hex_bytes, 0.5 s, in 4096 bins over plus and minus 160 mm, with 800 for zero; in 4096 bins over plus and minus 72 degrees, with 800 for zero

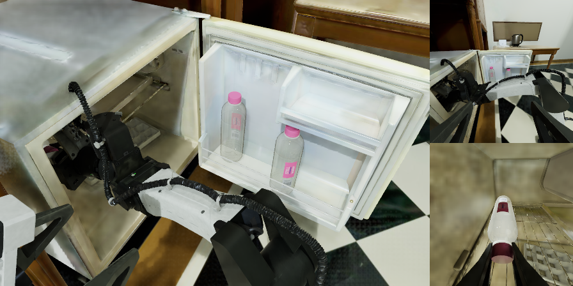R -322 448 445, -92 14 35, 36 1 93, 30. L -122 291 171, 54 4 84, 84 0 -54, 91. Camera 744, 0 69 73, 100 0 0

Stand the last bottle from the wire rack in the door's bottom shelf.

8E07F74D37FF96B7FCBC2800800800800800800061
